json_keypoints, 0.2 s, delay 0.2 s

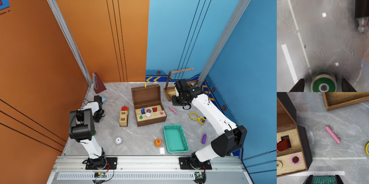R 340 -207 213, 42 -1 -91, -1 -100 0, 30. L 319 405 16, 8 29 -95, 97 -26 0, 52. Camera -127 59 879, 65 1 -76, 0 -100 -1
{"right": {"points": [289.8, -206.7, 321.8, 340.0, -182.3, 212.7, 339.6, -232.5, 212.8]}, "left": {"points": [309.1, 370.2, 130.1, 353.3, 396.0, 15.8, 283.9, 414.8, 15.8]}}

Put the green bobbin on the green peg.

{"right": {"points": [289.7, -206.7, 321.8, 340.0, -182.4, 212.7, 339.6, -232.5, 212.8]}, "left": {"points": [307.9, 371.4, 131.2, 328.1, 403.1, 16.8, 308.8, 408.3, 16.6]}}
